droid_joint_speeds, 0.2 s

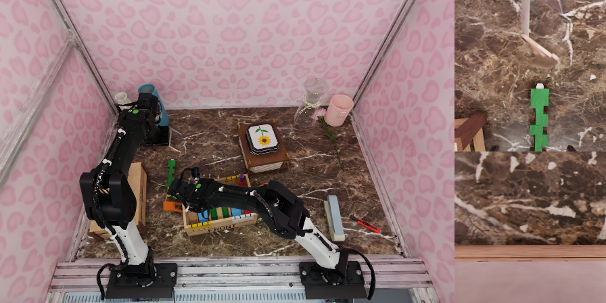R joints 66 133 105 -47 21 53, 254 133 31, 41 8 -91, 18 -98 0, 51. L joints -4 106 97 -61 -2 -5, 423 278 173, 35 1 -94, 2 -100 -1, 45. Camera -136 20 940, 55 1 -83, -1 -100 -2

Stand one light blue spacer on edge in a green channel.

[0.00, 0.00, 0.00, 0.00, 0.00, 0.00, 0.43, 0.00, 0.02, 0.01, -0.01, 0.00, 0.00, 0.51]
